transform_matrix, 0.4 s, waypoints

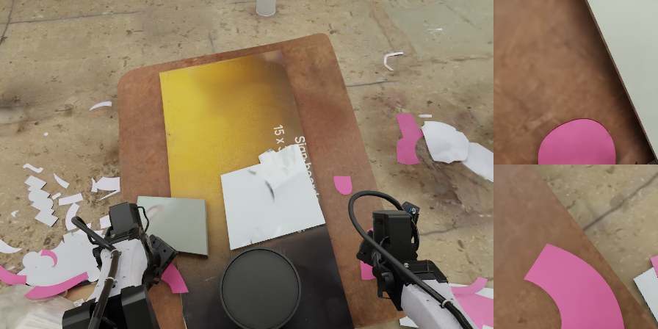R 306 -245 255, 52 -30 -80, -55 -83 -5, 24. L 321 256 190, 21 -8 -97, 74 -63 22, 58. Camera 21 76 1038, 56 -4 -83, -8 -100 0
right matrix: 0.654 -0.550 0.520 0.306 -0.466 -0.834 -0.296 -0.245 0.596 -0.048 -0.802 0.255; gripper: 0.024
left matrix: 0.635 0.742 0.214 0.321 0.769 -0.634 -0.084 0.256 0.073 0.217 -0.973 0.190; gripper: 0.058

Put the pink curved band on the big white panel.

right matrix: 0.659 -0.543 0.521 0.306 -0.459 -0.839 -0.293 -0.245 0.596 -0.046 -0.802 0.255
left matrix: 0.633 0.748 0.201 0.320 0.773 -0.624 -0.113 0.253 0.041 0.227 -0.973 0.172; gripper: 0.059
